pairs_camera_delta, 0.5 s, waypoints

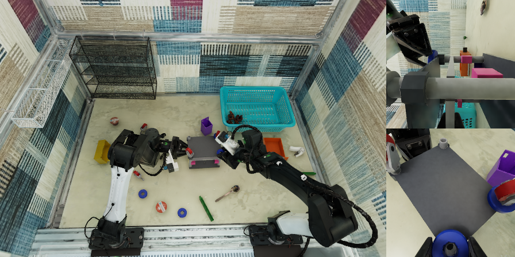R 120 100 968, -62 -2 78, 58 -68 44, 37. L -7 98 1030, 99 14 -8, -1 56 83, 6. Camera 982, 1 -57 -82

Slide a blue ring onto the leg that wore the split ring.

R: position x=+0 y=+0 z=+0 rotation rx=-0.1 ry=-0.3 rz=+0.2 grip=+12 | L: position x=-6 y=+1 z=+8 rotation rx=-1.9 ry=-1.3 rz=-0.9 grip=-6
